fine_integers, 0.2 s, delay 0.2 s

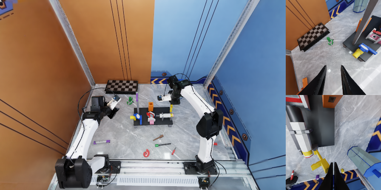R 403 -153 179, 25 1 -97, 97 4 25, 2. L 328 249 206, 66 -36 -66, -62 -76 -21, 35. Camera -131 52 897, 64 1 -77, 1 -100 -1
40287,-15289,17904,20520,21324,2704,246,32779,24936,20627,25692,-10572,12524,3472

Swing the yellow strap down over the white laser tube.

38180,-15042,18066,20582,21467,2424,292,32786,24931,20651,25689,-10572,12533,3406
